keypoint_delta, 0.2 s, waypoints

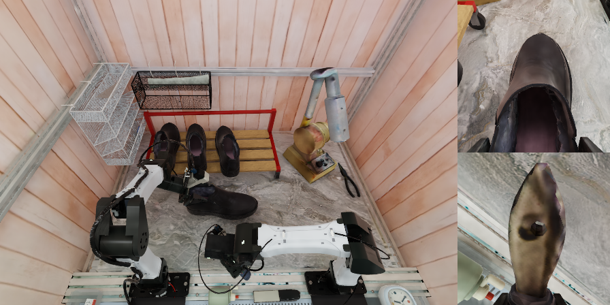R 34 769 171, -5 100 6, 74 0 67, 33. L -83 720 398, 85 53 2, 4 -4 -100, 67. Camera 871, 1 77 64, 100 -1 0

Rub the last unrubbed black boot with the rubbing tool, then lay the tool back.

R499504519497495515456501456 L501487501497502544501497463
